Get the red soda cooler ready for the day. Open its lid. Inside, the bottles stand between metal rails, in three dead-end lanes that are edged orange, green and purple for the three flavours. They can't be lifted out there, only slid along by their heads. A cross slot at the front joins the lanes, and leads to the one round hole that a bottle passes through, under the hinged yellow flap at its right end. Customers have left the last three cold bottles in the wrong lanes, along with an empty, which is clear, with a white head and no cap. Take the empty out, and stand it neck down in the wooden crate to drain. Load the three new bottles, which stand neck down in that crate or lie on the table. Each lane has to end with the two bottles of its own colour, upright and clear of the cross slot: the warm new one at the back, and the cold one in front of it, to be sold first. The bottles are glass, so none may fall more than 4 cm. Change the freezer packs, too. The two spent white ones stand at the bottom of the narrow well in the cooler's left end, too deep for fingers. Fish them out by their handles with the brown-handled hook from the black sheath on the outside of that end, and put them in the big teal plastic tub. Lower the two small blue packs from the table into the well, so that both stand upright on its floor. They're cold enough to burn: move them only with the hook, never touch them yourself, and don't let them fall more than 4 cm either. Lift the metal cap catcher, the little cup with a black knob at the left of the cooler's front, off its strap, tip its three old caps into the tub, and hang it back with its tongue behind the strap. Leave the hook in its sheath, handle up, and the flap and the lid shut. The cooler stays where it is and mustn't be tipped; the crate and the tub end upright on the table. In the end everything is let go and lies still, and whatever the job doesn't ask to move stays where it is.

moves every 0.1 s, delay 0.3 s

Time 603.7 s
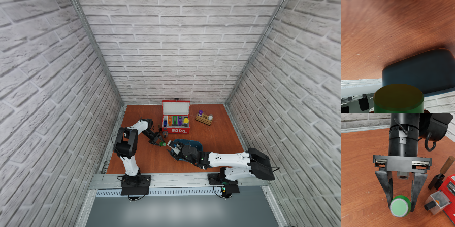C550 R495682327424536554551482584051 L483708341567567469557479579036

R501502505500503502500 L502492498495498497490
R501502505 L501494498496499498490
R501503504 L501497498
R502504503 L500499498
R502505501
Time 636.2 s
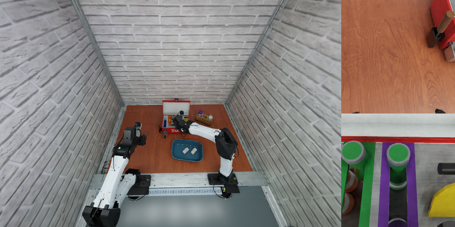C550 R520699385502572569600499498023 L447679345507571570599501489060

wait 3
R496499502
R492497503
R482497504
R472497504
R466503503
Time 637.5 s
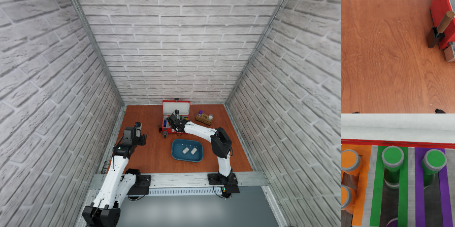C550 R509696386500571570600499501023 L447679345507571570599501489060

R470507501501502504490
R482511501501502502490
R491511501
R493511501
R494512500
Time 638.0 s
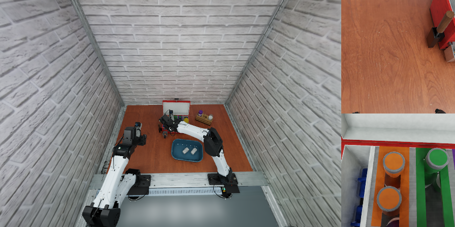C550 R499696385500571570600499500023 L447679345507571570599501489060

R494512500
R494512500
R496511501
R499507502
R502502502
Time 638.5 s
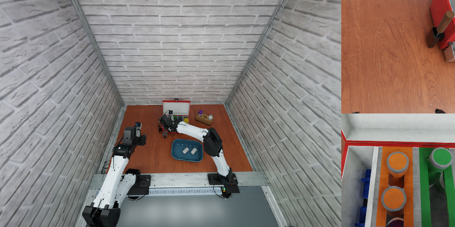C550 R497697385499571570600501500023 L447679345507571570599501489060

R502499501
R502498501
R502498501
R502498501
R502498501
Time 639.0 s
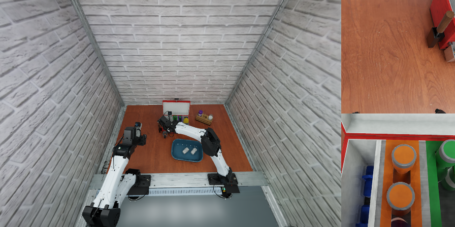C550 R496700385500571570600500499023 L447679345507571570599501489060

R501499501
R502499501
hold
hold
hold
R501500501500500500519
R501500501500500500519
R501499501500500500516
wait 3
R500489496
R499478494
R503473494499501500500
R506471493
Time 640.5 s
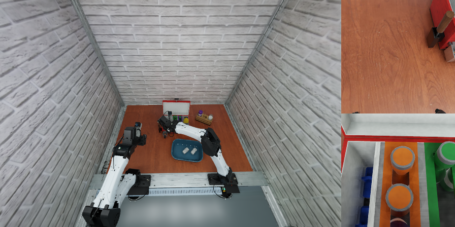C550 R496699385501571570600500499040 L447679345507571570599501489060

R521477501499506499500
R534482508499509499500
R550484521499515499493
R562484532500519500493
R558486531501519500500
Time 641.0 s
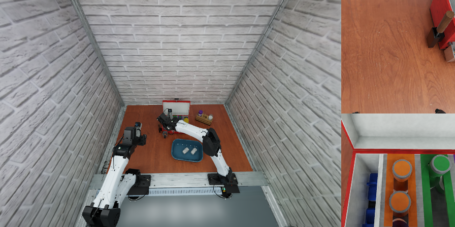C550 R497693386502571570600500497040 L447679345507571570599501489060

R547491525501516500500
R529499515500510500500
R513507508499504499500
R504511502
R502511500
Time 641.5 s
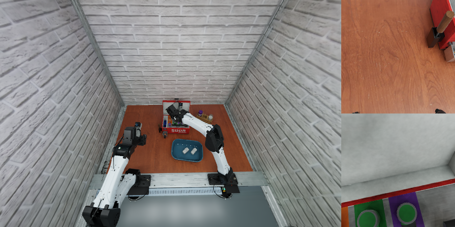C550 R518688400517570569597501475034 L447679345507571570599501489060

R501511500
R500511499
R500511499
R500511499
R500511499
R500509499
R500505499
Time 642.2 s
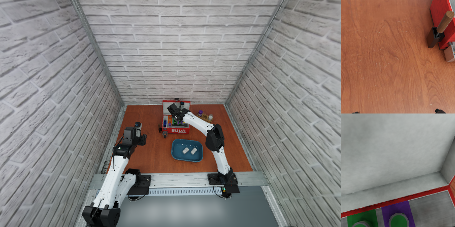C550 R519688402519570569596502472034 L447679345507571570599501489060

R501502499
hold
hold
hold
hold
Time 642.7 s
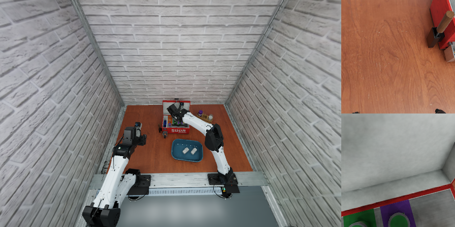C550 R519690402519571568596500472034 L447679345507571570599501489060

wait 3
R500507502
R500513505
R500519508
R500524510
R499523509
R499519509
R497510507
R496504506
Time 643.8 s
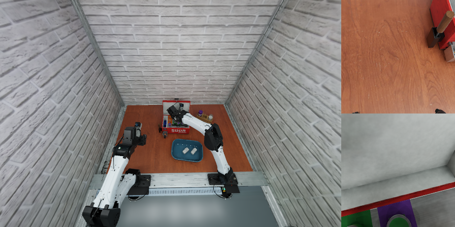C550 R520696402520571567596499472034 L447679345507571570599501489060

R496502504
R496502503
R496503502
R496503501
R497503501
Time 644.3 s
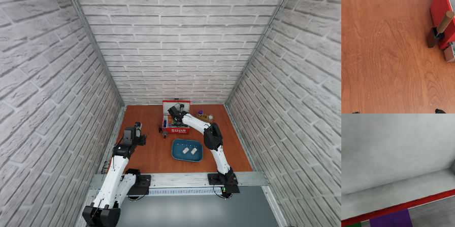C550 R521699404521571568596499471034 L447679345507571570599501489060

R497503500
R498502500
hold
hold
hold
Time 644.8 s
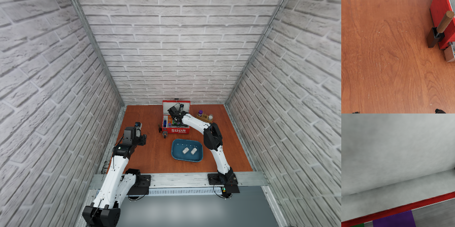C550 R520699405520571568596500472034 L447679345507571570599501489060

hold
R500500500500500500466
R500500500500500500466
R500500500500500500478
R500500500500501501478
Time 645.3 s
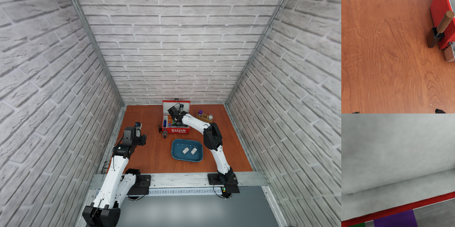C550 R520699405520571568596500472028 L447679345507571570599501489060

R500500500500501501478
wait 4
R499496496500499500490
R498493492500497500490
R497493477500492500490
R496493463500487500490
R494494451499482500490
R493494448498479498490
R493494458499481499490
R494494467499484499490
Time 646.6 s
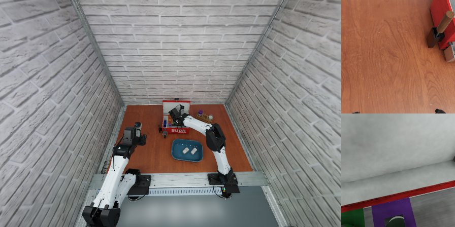C550 R520699399515570570597502477023 L447679345507571570599501489060

R495493480500489499490
R496493487500492500490
R496493491499494500490
R497493492499495500490
R497493492499495500490
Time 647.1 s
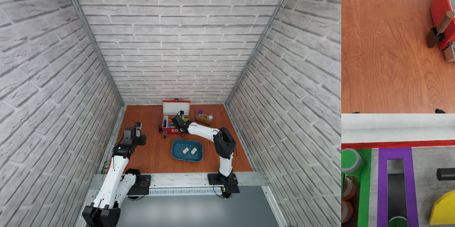C550 R520700387505570571600500493023 L447679345507571570599501489060

R497493492499496500490
R498493493499497500490
R499493495
R500493498
R501493501
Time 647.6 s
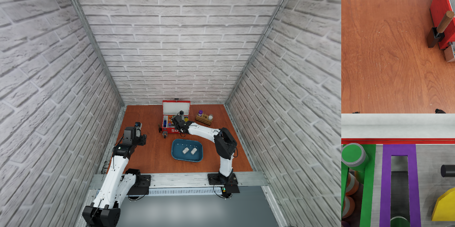C550 R519700385502571570600500497023 L447679345507571570599501489060

R502494502
R501494502
R501494501
R501495501
R501496501
R501497501
hold
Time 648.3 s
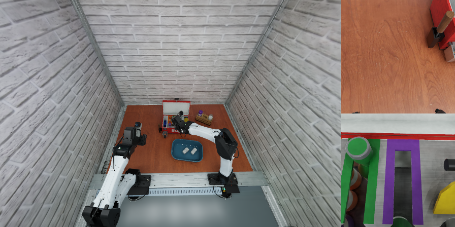C550 R519699384501572569600500499023 L447679345507571570599501489060

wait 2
R495498503
R491496505
R480496505
R470498505
R466501505
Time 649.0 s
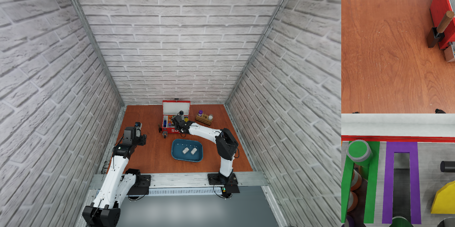C550 R519698384502572570600500498023 L447679345507571570599501489060

R466504503
R474504503501500504490
R481504503501500504490
R486504503501500504490
R487504503500500504490
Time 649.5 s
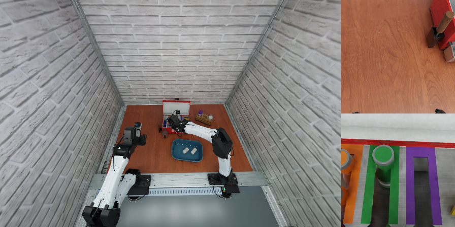C550 R512696384504571570600496499023 L447679345507571570599501489060

R486504503501500504490
R486504503501499504490
R487504503501499503490
R491504502
R496504502
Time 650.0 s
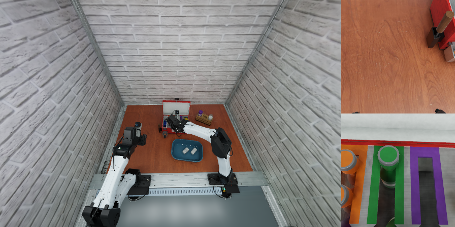C550 R511696384503571570600497498023 L447679345507571570599501489060

R501504502
R503503503
R504502503
R504502502
R504501502
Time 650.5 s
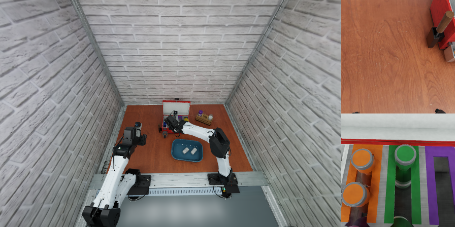C550 R507697384500571571600500499023 L447679345507571570599501489060

R503501502
R503501501
R502501500
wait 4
R503501501
R505500503499501500490
R505500503
R504500502
R501500504
R500500508
R500500516
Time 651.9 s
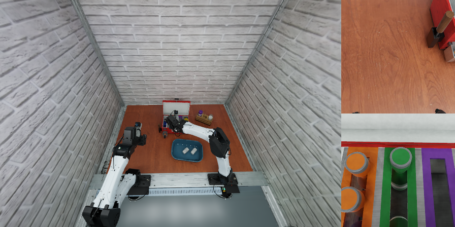C550 R508697386501571571600500498023 L447679345507571570599501489060

R500499523
R502499526
R501500524
R501504514
R500507506
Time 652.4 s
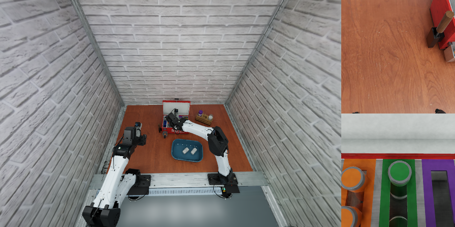C550 R508697391501571571600501497023 L447679345507571570599501489060

R500506500
R500505499
R500504500
R500504500
R500504499
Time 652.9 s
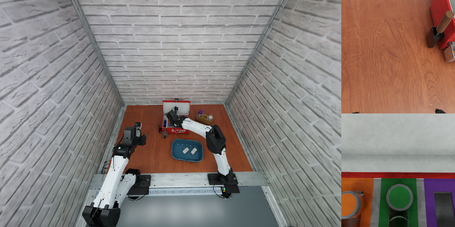C550 R508698396501571571600501497023 L447679345507571570599501489060

R500504499
R500503499
R500504499
R500503499
R500503499
R500503499
R500502499
